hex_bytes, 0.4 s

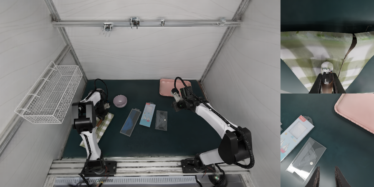R 247 729 488, -23 83 50, 91 0 42, 25. L -295 854 446, -8 97 -22, 94 0 -34, 18. Camera 886, 0 77 63, 100 0 0

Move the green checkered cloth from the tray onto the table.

83E85385A80680C811B898017FB7E98078047F9FFF
